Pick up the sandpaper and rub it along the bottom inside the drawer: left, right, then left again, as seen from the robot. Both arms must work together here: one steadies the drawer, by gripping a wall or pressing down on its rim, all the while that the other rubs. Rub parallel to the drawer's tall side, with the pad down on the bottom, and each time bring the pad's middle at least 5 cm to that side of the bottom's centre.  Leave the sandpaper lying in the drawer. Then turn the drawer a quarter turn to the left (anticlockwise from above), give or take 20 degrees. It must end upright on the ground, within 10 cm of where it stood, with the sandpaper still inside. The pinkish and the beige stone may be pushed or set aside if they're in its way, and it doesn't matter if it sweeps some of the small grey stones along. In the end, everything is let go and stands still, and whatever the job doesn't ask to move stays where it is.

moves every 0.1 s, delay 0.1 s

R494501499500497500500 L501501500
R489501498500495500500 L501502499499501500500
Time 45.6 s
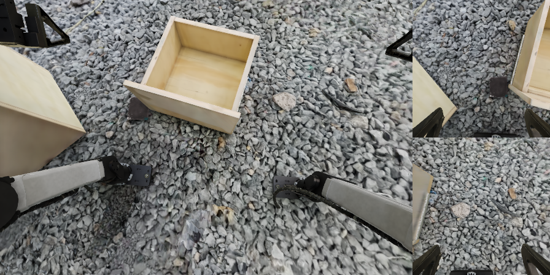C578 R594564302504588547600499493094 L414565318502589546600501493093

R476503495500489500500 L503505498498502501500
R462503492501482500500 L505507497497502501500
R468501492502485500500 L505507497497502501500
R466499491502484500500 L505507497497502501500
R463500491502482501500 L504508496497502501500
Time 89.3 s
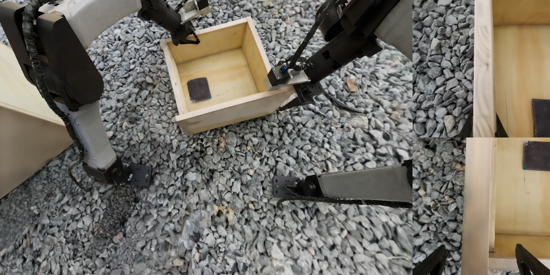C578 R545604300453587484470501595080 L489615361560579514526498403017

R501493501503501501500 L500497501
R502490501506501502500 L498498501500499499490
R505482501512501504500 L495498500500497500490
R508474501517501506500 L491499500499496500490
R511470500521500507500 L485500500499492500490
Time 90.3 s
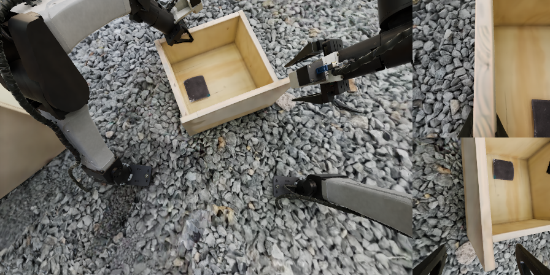C578 R549586301441579517474461588080 L482612360556579525540501408017

R514485505508510504500 L461512499496473501490
R515489505500516502500 L458512499496471501490
R516492505494520501500 L456512498496469501490
R519492506492524500500 L457511499497469501490
R522491506491526499500 L458510500499468501490
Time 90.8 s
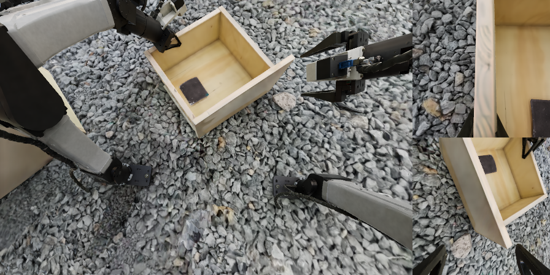C578 R553581303441576528489458590080 L470613356547581535563498422018

R525493505490527498500 L458509501500468501490
R526494503489528498500 L458509502501468501490
R526495502489528498500 L457508504502467502490
R527496502488528497500 L457508505504466502490
R527496501489528497500 L456507505505466503490
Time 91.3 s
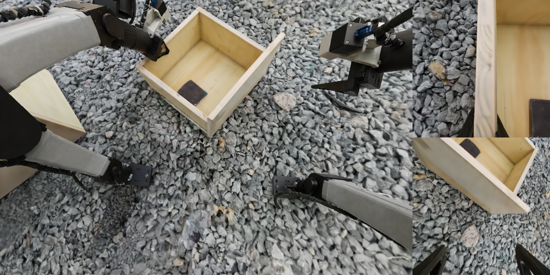C578 R560577305450579535517469594080 L460613349535583543582495443018

R527496501490529498500 L457507504505466503490
R528498501490530499500 L458506505506467504490
R528497501491530500500 L460506503506468504490
R528494501493530500500 L461506503506468504490
R527493501494530500500 L463506502506468505490
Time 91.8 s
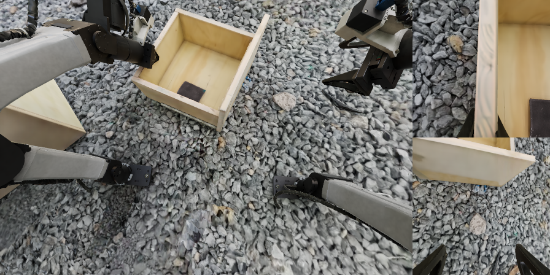C578 R567575305460583539546481587080 L452614343523584549594494467018

R527493500494530499500 L464505502507469505490
R528492499494530499500 L465505501507468506490
R529491499494530499500 L465504500507468506490
R529492498494529499500 L466504502507469507490
R528493498494529499500 L466504503507469507490
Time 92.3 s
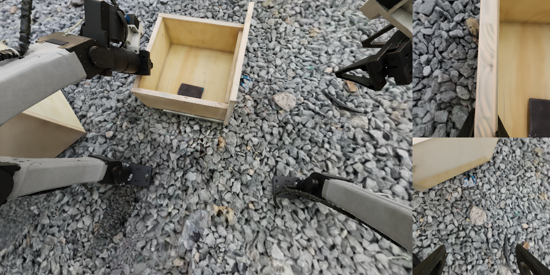C578 R574572306471585544571488570080 L447613336512585552599494488018

R524497499495524499500 L480503505509480507490
R520499500496518499500 L490503506510488508490
R517501500497514498500 L498502508510495508490
R514501501498510497500 L497502512510497508490
R513502502498508497500 L500502513510500507490
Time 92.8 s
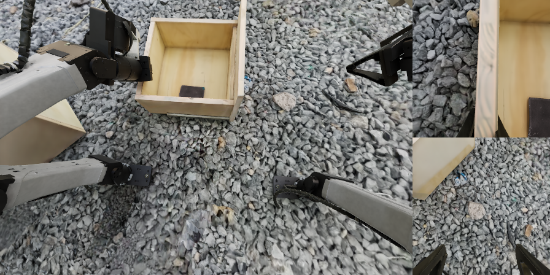C578 R578570305477587544583493556080 L448613331507585552600495496018

R512501503499506497500 L502502513510502507490
R511501503500505497500 L504502513510504507490
R511502503500504497500 L506501515510504507490
R509502503500503497500 L508501516510505506490
R506501503500502498500 L510501515511506506490
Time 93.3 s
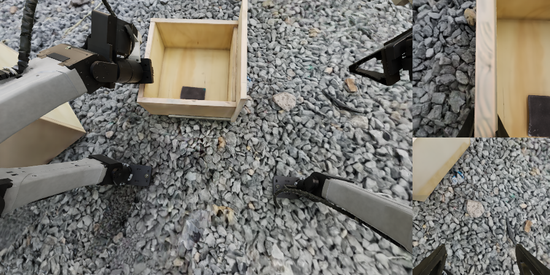C578 R580570305480587544585492553080 L449613329507585553600495495018

R504501503 L512502515510508506490
R502500503 L513502515510509505490
R501499502 L512502517511515504490
L511502518512521504490
L512501518512521504490
